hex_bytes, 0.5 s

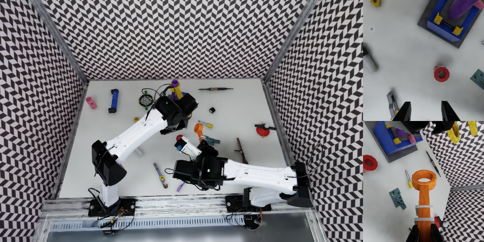R 100 702 294, 9 49 87, 48 -78 39, 14. L -35 735 386, -9 95 31, 94 -2 33, 36. Camera 943, 2 87 49, 100 -2 0

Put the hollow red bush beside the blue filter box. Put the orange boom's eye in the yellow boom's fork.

99D61C9347198B8573FFF800800800800800800A08
